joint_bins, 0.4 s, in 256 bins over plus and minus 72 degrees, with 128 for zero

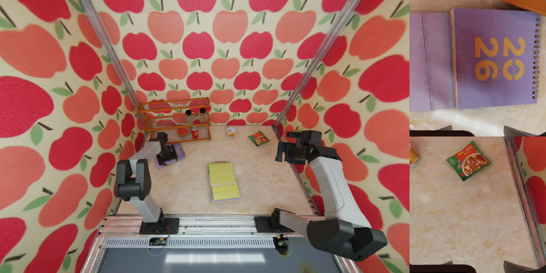R joints -16 71 73 -58 -3 -5, 267 -372 200, 55 -9 -83, -17 -98 0, 74. L joints 2 104 73 -45 1 -21, 346 295 47, 25 -1 -97, 38 -92 11, 74. Camera -58 62 799, 65 0 -76, -1 -100 -1

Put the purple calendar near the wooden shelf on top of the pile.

128 128 128 128 128 128 255 130 133 130 151 121 130 254
